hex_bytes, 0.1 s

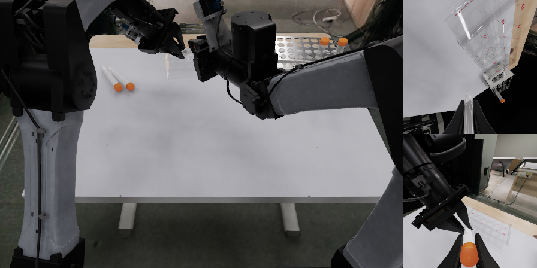R -12 375 509, -55 21 81, 82 -2 57, 19. L -51 434 554, 55 82 15, 41 -42 81, 13. Camera 559, 0 81 59, 100 0 0

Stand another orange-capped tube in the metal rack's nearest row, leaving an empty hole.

8187F97FF7FC80F7FEFFF8008008008008008009F0
